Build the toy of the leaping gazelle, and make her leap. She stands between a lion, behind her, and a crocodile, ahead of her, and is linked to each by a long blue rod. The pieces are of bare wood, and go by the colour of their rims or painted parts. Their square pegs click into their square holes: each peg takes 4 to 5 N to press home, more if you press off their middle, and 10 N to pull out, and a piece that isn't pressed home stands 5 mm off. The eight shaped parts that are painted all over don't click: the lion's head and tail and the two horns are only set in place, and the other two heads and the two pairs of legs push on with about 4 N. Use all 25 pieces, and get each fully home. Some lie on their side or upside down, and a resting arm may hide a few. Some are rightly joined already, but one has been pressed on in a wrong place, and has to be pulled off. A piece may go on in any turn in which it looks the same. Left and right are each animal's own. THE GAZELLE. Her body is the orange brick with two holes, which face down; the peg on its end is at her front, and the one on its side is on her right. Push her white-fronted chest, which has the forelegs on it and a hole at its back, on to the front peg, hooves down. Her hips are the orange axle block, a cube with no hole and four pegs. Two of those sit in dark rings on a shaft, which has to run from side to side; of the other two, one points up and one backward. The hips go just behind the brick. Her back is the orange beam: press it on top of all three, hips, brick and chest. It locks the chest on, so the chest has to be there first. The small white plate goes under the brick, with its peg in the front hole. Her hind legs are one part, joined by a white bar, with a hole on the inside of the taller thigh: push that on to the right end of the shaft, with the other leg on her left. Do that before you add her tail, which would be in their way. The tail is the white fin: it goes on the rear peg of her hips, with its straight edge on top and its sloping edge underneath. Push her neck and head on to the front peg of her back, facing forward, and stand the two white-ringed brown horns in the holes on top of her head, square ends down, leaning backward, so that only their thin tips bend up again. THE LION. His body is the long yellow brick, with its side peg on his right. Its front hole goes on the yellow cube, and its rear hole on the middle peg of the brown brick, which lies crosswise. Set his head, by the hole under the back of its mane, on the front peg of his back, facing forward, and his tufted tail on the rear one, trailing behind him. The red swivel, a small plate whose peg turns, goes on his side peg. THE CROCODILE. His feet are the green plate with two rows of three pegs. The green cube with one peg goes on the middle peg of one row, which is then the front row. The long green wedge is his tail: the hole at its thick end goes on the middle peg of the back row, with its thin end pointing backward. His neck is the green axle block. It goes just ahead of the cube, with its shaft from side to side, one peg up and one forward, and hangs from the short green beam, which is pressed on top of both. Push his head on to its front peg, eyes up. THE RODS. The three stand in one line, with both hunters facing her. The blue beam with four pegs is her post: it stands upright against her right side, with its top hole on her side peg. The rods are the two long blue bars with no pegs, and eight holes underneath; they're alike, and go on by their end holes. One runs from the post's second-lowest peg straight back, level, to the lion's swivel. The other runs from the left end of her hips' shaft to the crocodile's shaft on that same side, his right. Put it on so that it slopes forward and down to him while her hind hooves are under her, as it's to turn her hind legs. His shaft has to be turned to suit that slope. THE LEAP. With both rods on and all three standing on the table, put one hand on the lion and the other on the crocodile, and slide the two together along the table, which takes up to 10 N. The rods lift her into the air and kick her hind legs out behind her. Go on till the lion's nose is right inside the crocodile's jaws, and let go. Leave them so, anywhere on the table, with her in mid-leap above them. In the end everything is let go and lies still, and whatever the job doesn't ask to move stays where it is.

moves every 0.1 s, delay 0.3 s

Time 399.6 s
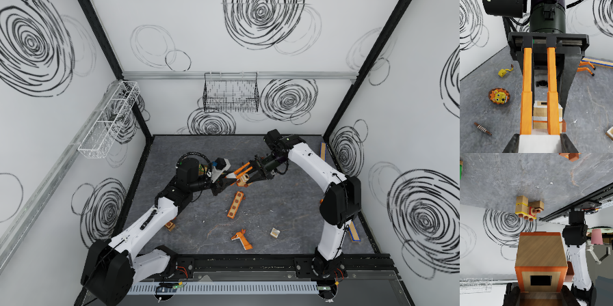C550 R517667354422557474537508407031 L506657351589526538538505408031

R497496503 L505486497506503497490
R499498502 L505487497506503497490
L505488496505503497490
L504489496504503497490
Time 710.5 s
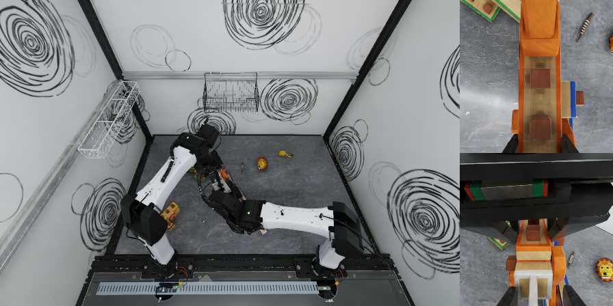C550 R492665350475537590588469537038 L486666363523594524587469538032

R497497499
R497497499
R497497499
R497497499
R497497499
R498497500
R498497500
R499497500
R499498500
R499498500500500500462
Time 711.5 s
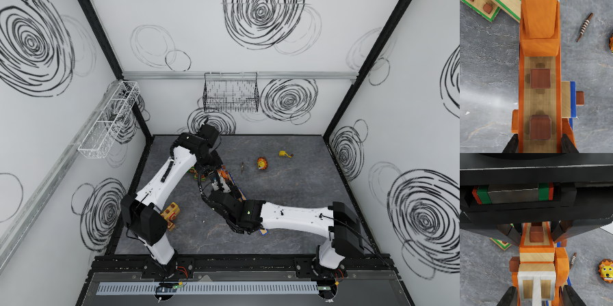C550 R491665350474536589588470538038 L486666363523594524587469538032

R499498500500500500462
R500499500500500500485
R501498500500500500495
R501498500500500500495
R501498500500500500495
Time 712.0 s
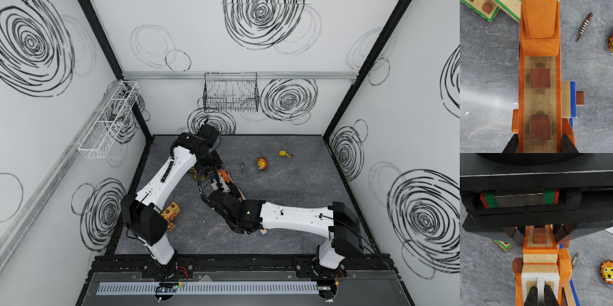C550 R491665350473537589588471538005 L486666363523594524587469538032

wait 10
L500500500500500500534
L500500500500500500534
R501498500 L500500500500500500523
R500495501
R500494502502502502495
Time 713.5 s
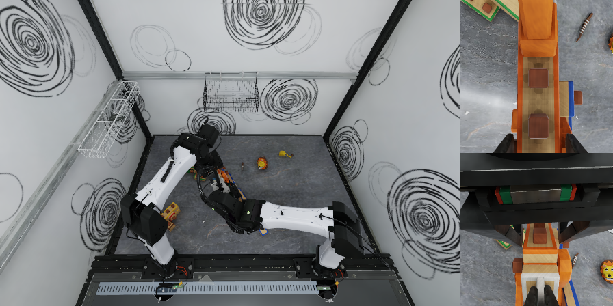C550 R491666350473539588587469540005 L486666363523594524587469538064

R500494502502502502495
R500494501502502503495 L495493494498500502500
R500494500502502503495 L491486488496500503500
R499494500502501503495 L486479492498497503500
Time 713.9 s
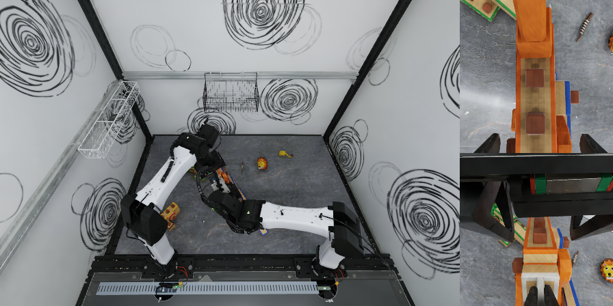C550 R491666350473539588586469540005 L486666363523594524587469538064

R499495500501501503495 L481479497499495504500
R505495506500502502495 L472491510500490506500
R510496511499503502495 L464502521500486508500
R513495514499503502495 L464510524500485509500
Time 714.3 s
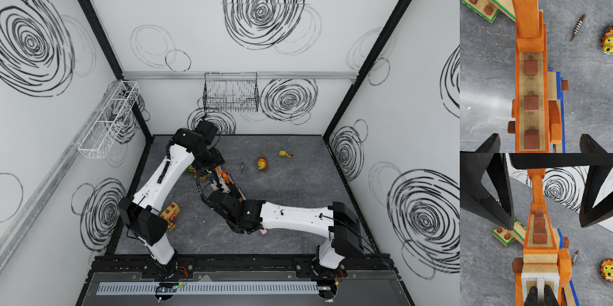C550 R491666350473539588586469540005 L485658362524594526587467538064

R517493518499504503495 L462514526500486510500
R520492518499504503495 L462513527501488511500
R522491517499504503495 L461511528502489511500
R528490519498505503495 L461507532504494512500
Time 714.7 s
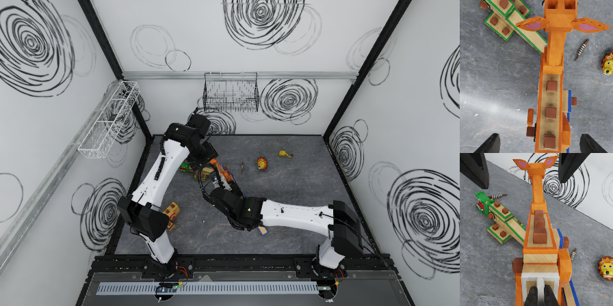C550 R494668353476542587587469539005 L476658369515594529583471548064

R533491521498506503495 L461504533506499512500
R537493523497506503495 L471505521508507509500
R539495522497506503495 L481508507509512507500
R535495518497505503495 L495522494505515505500
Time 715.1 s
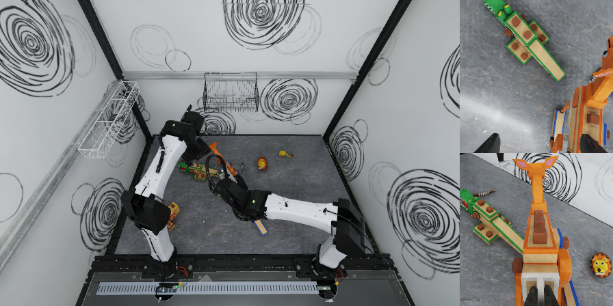C550 R501667360480545587589471536005 L466660378505594533581477554064

R530496514497504502495 L503526488504516503500
R525496511498503503495 L508527490503515501500
R525496510498504503495 L512530489499511500500
R527497510498504503495 L516532489496507499500
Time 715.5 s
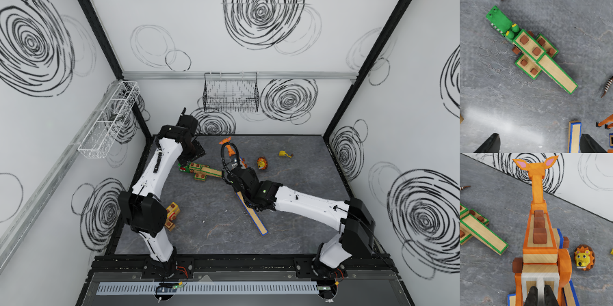C550 R512667367485549586591473531005 L462666378504594534587480546064

R527495510498504503495 L518532487494505499500
R529495509499504503495 L527527490492501499500
R530495509499505503495 L534523495490498498500
R527496507499504503495 L535521498489496499500
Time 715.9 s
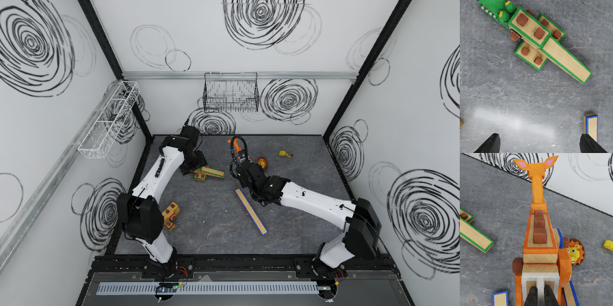C550 R520668370489552584592474528005 L464677373506595529591482538064

R526496506499504503495 L536520500489494499500
R526497505498504503495 L535518498489493500500
R527497505498504503495 L538516498489493501500
R528497505498504504495 L539518495489493502500
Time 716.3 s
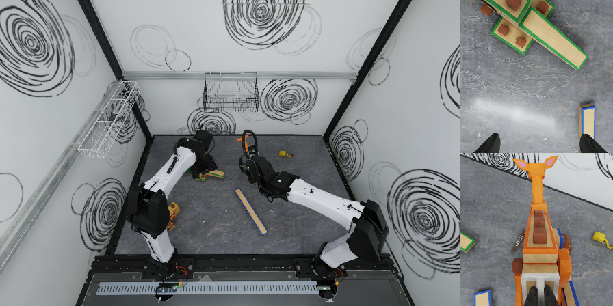C550 R530668374493555583594477523005 L477684373508598521591484538064

R528498504499504504495 L538521492488493502500
R528498503499504504495 L536523488488493503500
R518497501500503503495 L522517489490494503500
R518496501500503503495 L522518488491494504500
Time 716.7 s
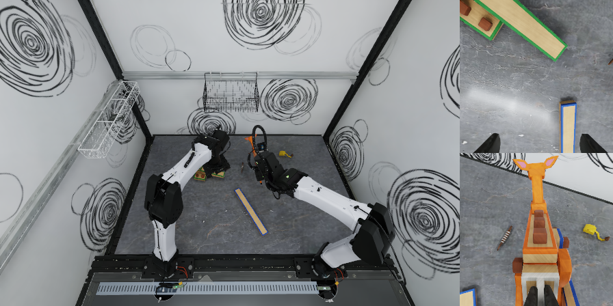C550 R540669376496559581596479519005 L491688373508599514590487542065

R520497501500503503495 L524519487491494504500
R524497502499504504495 L528521488491495505500
R520496501500504503495 L522520487492496505500
R516495500501503503495 L516520487493497504500
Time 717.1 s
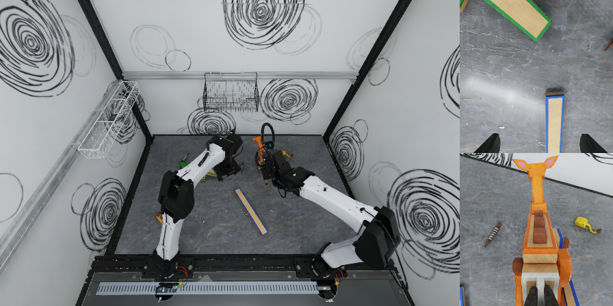C550 R546669377498561579597481517005 L501692372506599508588491546065

R512496500501502503495 L510519489494497504500
R513496500502502503495 L509518493496498503500
R513496501502503502495 L508518495496498503500
R510496500502502502495 L509517494497499503500
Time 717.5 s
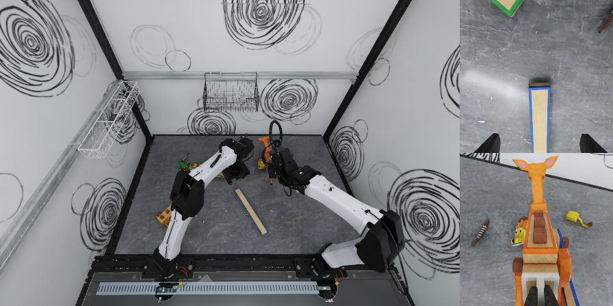C550 R552669377501563578598483513005 L509696370505600505589494546065

R506495500503501502495 L507513495497499502500
R504494500503501502495 L504513495497499502500
R503494500504501502495 L500513495497499503500
R502493501504501502495 L499515495497500503500
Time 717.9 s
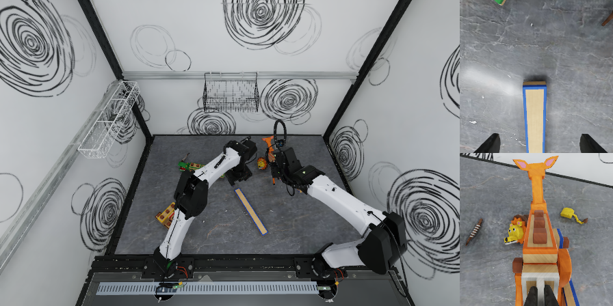C550 R555669377502564577598484511005 L512700369503600503588496547065

R503493501504501502495 L499518494497500504500
R502492501504501502495 L498519493496500504500
R502493501504501502495 L497519492496500504500
R502492501504501502495 L495518492495500504500
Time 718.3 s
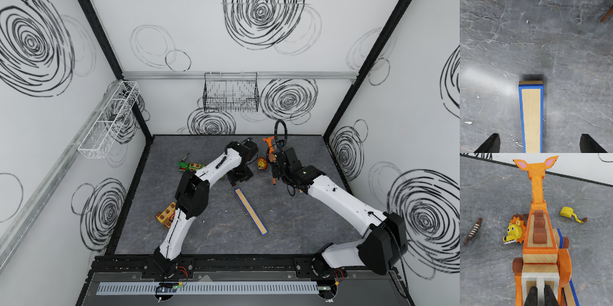C550 R556670377502564577598484511005 L513700369504600503588495547065

R502492501504501502495 L495516492496500504500
R502493501504501502495 L496514492496500504500
R502492501504501502495 L495514492496500504500
R502492501504501502495 L495513492496500504500
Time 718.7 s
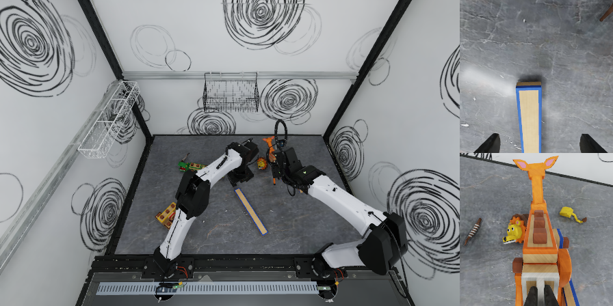C550 R556670377502564577598484511005 L514702369504600503588495547065

R502492501504501502495 L495513492496500504500
R502492501504501502495 L495513492496500504500
R502493501504501502495 L495513492496500504500
R502493501504501502495 L495513492496500504500
R501495502503501501495 L496512493496500504500
R500496503503501501495 L497508495497500503500
R500497504503501501495 L497504497
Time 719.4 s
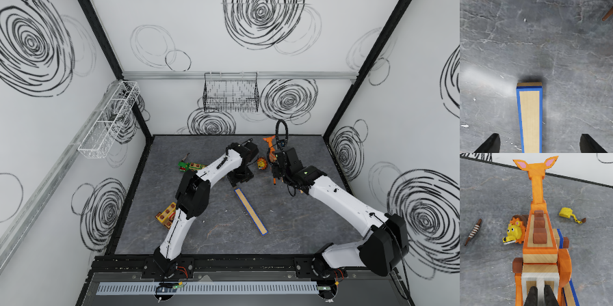C550 R556669377502563577598484510005 L513703369503600502588496547065

R500497504503501501495 L497501497
R500497503503501501495 L497500497
R500497503 L497500497
R500497503 L497500497
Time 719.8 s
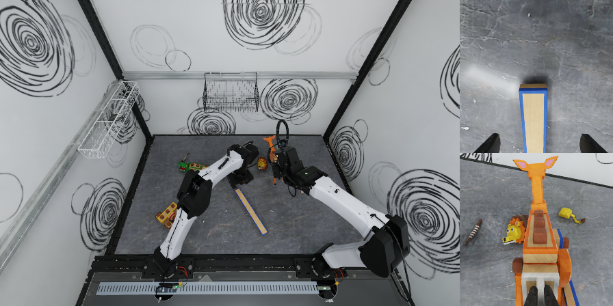C550 R556669376502563578598484510005 L513705368502600500589498546065

R500497503 L497500498
R500497503 L497500498
R500497503 L497500498
R500497503 L498500498
R500496503503501501495 L498500498
R500496503 L498500499
R500496503 L497500499
R500497502 L498500498
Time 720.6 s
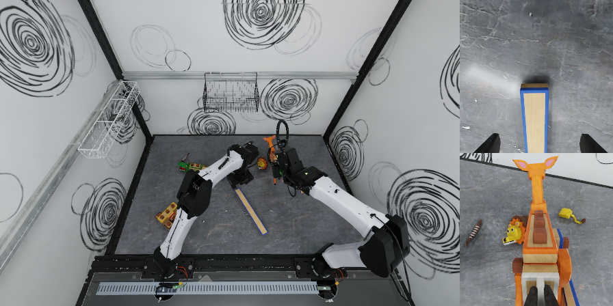C550 R556669377502563578598485510005 L513705367501600500589499546065

R501497502 L498500499
R501497502 L498500499
R501497501 L496507500
R501498501 L495515500500498501500
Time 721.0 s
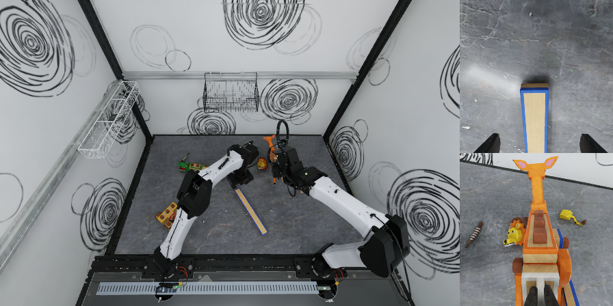C550 R556668377501562578598485510005 L513705367501600500589499546065

R501498501 L495522501
R501498501 L497521504
R501497501 L500515508503498499500
R501497501 L502512509504498498500
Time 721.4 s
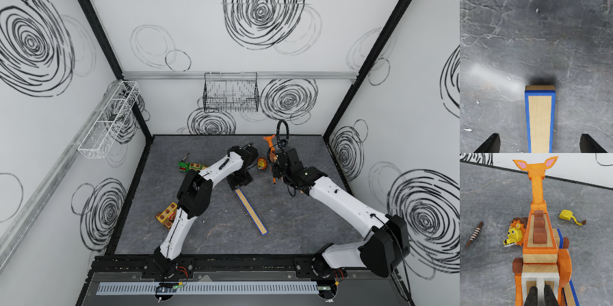C550 R556668377501562578598485510005 L511710365499600497588503547065

R501497501 L502507509504499498500
R501497501 L500508507503499499500
R501497501 L500507507
R501498501 L500508507
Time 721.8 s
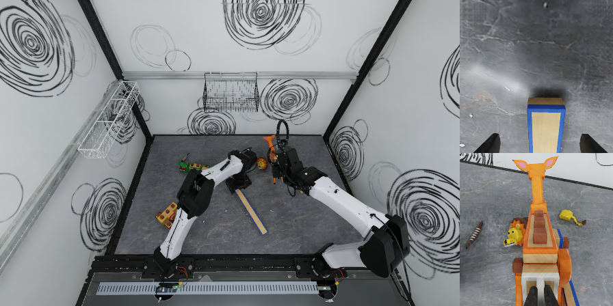C550 R556668377501562578598485510005 L511715365499600498588502547065

R501498501 L499509506
L499510505
L499509505
L499507505
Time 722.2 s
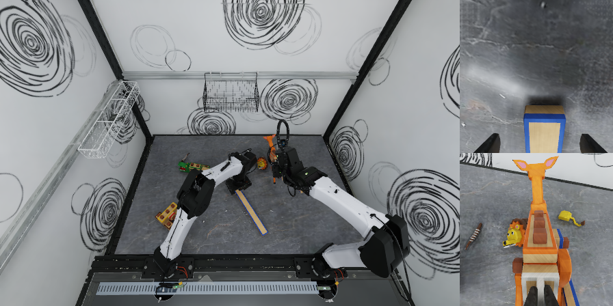C550 R556668377502561579598485509005 L512717366500600499588500547065

L499504506
L499503505
L498502505
L498502504
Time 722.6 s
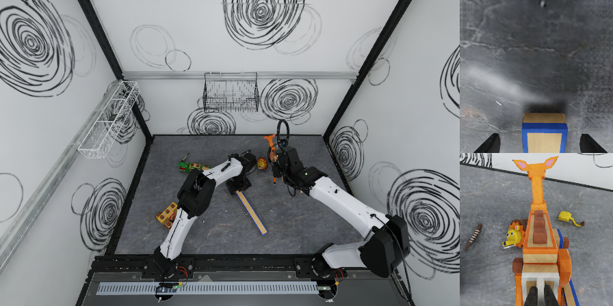C550 R556668377502561579598485509005 L512718366500600499588500547065

L498502504
L498502504
L498502504
L498502504
L498502504
L498502504
L498502504
L498502503
L498501503
L498501502
L498500502
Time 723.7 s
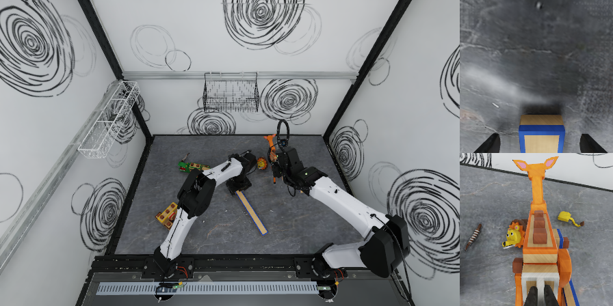C550 R556668377502561579598485509005 L512719366501600500588500547065

L498500502
L498500502
L498500502
L498500502
L498500502
L499500502
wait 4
L500498501500499500460
L500499501500500500460
L500499501500500500472
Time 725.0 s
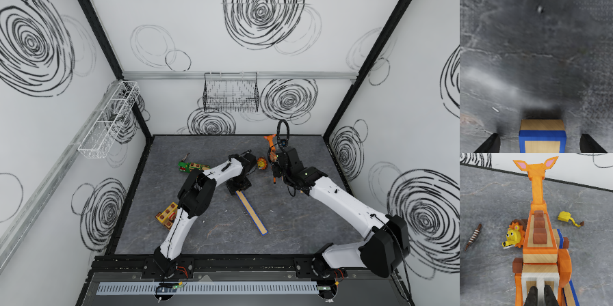C550 R556668377502561579598485509005 L512719367500600500588500547065

L500498501500500500487
L500498500500500500487
L500498501500500500487
hold
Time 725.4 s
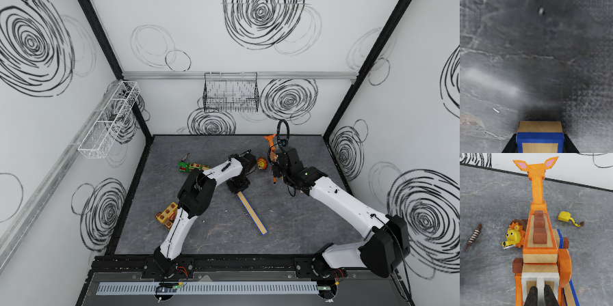C550 R556668377502561579598485509005 L511719367500600500588500548032

L500498501
hold
L500498501
L501498501
L501498501
L500498501
L500498501
L500498501
L501498501
L500498501
L500498501
L500498501
L500498501
L501498500
L501498500
L501498500
L501498501
L501498501
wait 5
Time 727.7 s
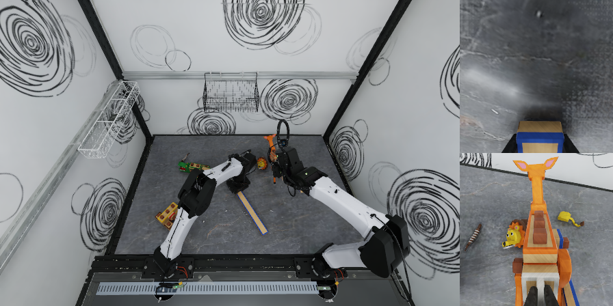C550 R556668377502561579598485509005 L512719367500600500588500548032

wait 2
L498490497499501501490
L496480495
R498499500500499501495 L501469502504507500490
R496499501500498501495 L506460508509512499490
R487500500500492505495 L512448517520523497490
R479500499500486510495 L516438522529531496490
R472501497500480513495 L518428522536537497490
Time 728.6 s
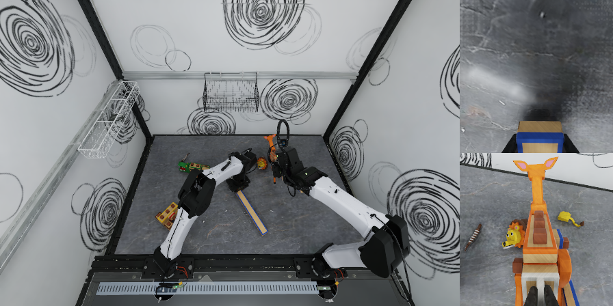C550 R556668377502561579598485509005 L511715368498600500589501545032

R469501494500476515495 L520424520539540499490
R467499491501474515495 L519424517541539502490
R466497489503473515495 L516424516543537504490
R465493487504472515495 L512419514545534507490
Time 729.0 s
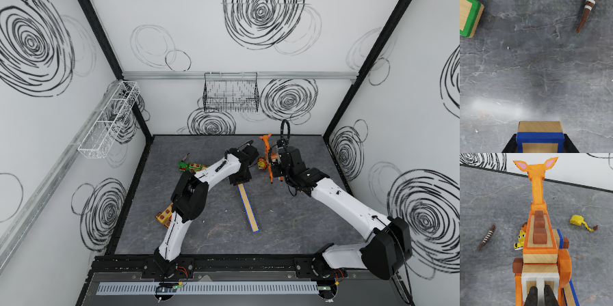C550 R552668377487560579598494521005 L514699373505597525598490516032

R466490485505471516495 L511412512548532508490
R467486484507471516495 L509410513552528510490
R468484481508471515495 L506410513554524511490
R466483482510470515495 L499425514555518514490
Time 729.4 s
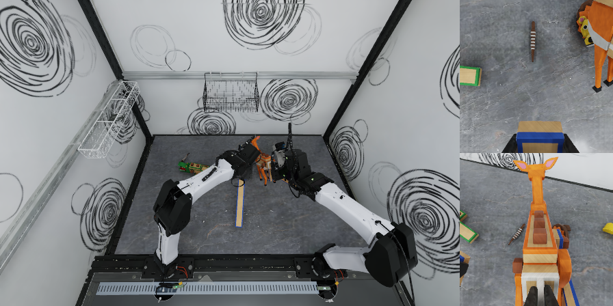C550 R546669374464556575591505540005 L516681374515583554598497478032

R464481485512470515495 L493436514555513517490
R460485491513470515495 L483448506553506520490
R457488495514470515495 L475450500552501521490
R453496496514469514495 L465450488549496520490
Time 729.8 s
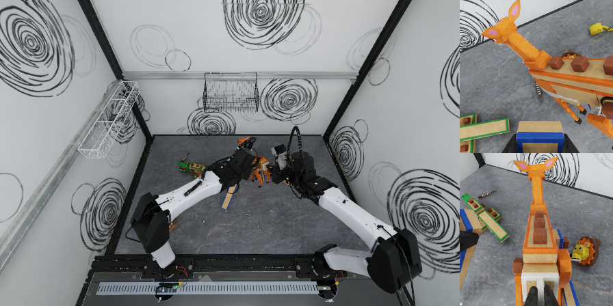C550 R541667371445547569581511557005 L514667375521559578590520461032

R452504494513469512495 L456449480547492518490
R456507490513469511495 L461459471541491517490
R459506486514469512495 L468471466535491516490
R464505481515469512495 L490489461527495517490
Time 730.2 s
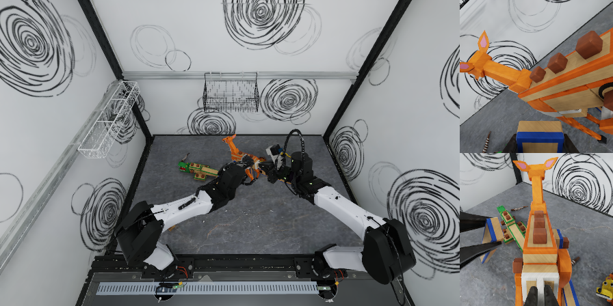C550 R530667373424532557563512577005 L503668373513527595573562473032

R466507477515468511495 L504503458520499518490
R471511473515468510495 L514514458515502518490
R474514470514469510495 L514522458511504518490
R480519470511473508495 L509515472508505513490
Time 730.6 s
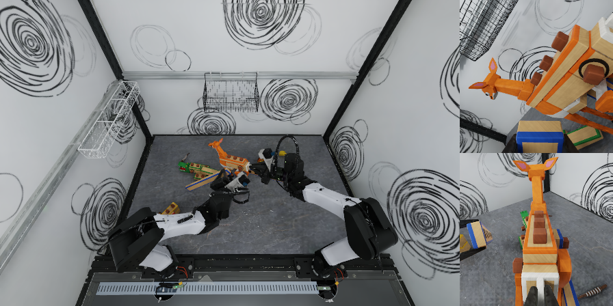C550 R521672373411520541544508590005 L498673362508506600554583491032

R484521471508476506495 L506506484507505507490
R489516476504482503495 L501492500506502499490
R492511481501488502495 L498488507505500495490
R494508484500491501495 L497486506505500494490
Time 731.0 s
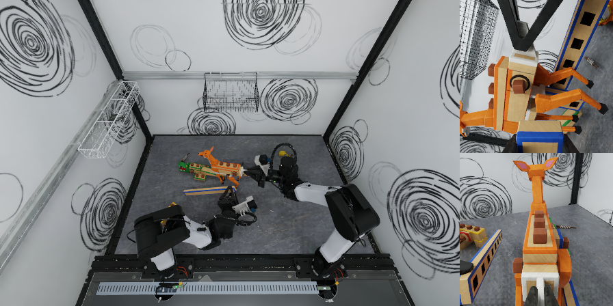C550 R516677369404511524525501597005 L503685352514505599531595491032

R494509485499492500495 L499485504505501493490
R495511486498492500495 L503484500505502493490
R495511486497492499495 L504484499505503493490
R495512486497492499495 L504484499505503493490
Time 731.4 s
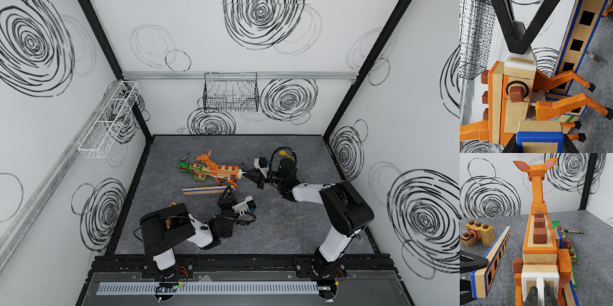C550 R515677368403508521521498598005 L502687354511505599529595492032

R495512486497492499495 L504484499505503493490
R495512487497493499495 L503484499505502493490
R495512487496493499495 L503484499505502493490
R495512487496493499495 L503484499505502493490
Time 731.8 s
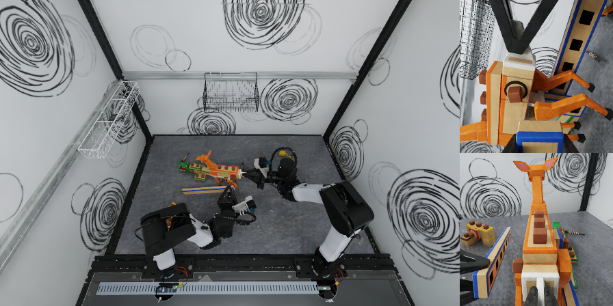C550 R515677368402508520520497598005 L502687354511505599529595492032

R495512487496493499495 L503484499504503493490
R495512487496493499495 L503484499504503493490
R495512487496493499495 L503484499504503493490
R496512488497494499495 L503484499504502493490
